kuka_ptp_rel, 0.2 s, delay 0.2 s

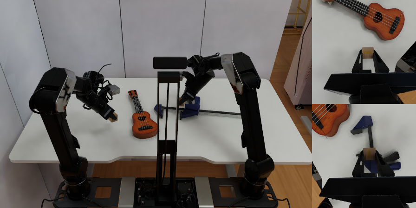R joints 27 118 -90 39 24 -43, 351 -77 76, 13 52 -84, 96 -27 -1, 29. L joints -12 82 -43 21 -21 33, 242 215 75, 33 -44 -83, -78 -63 2, 30. Camera -661 37 822, 80 0 -60, 0 -100 0

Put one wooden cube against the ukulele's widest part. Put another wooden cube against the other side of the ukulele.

R: PTP_REL {A1 2.04, A2 -0.38, A3 0.84, A4 0.34, A5 2.16, A6 -3.07}
R: GRIP(0.0)
L: PTP_REL {A1 -0.84, A2 -0.15, A3 -0.01, A4 0.66, A5 -1.79, A6 2.56}
L: GRIP(0.0)
